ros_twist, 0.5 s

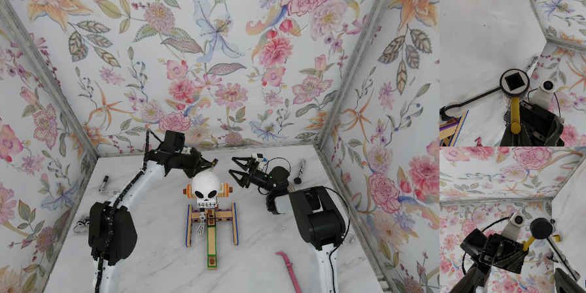R 503 -98 172, 52 84 12, -1 15 -99, 71. L 513 -7 175, 28 -77 -57, 40 -45 80, 7. Camera -60 -28 866, 70 -3 -72, -6 -100 -2

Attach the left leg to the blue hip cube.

right_twist: {linear: {x: 0.000, y: 0.000, z: 0.000}, angular: {x: 0.00, y: 0.00, z: 0.00}}
right_gripper: {position: 0.071}
left_twist: {linear: {x: -0.002, y: -0.001, z: 0.005}, angular: {x: -0.02, y: -0.01, z: -0.01}}
left_gripper: {position: 0.000}
